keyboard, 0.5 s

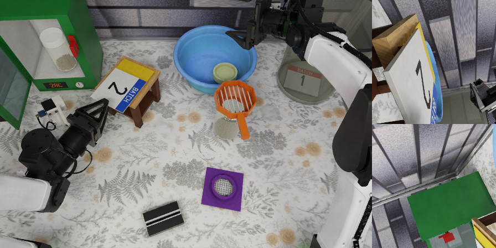R 124 448 571, -79 27 54, 7 93 -36, 86. L -195 555 361, 46 4 88, 22 -97 -7, 32. Camera 709, 1 87 49, 100 -2 0

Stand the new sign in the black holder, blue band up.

R> x1 L> a2 f6 w6 k3 l9 x2
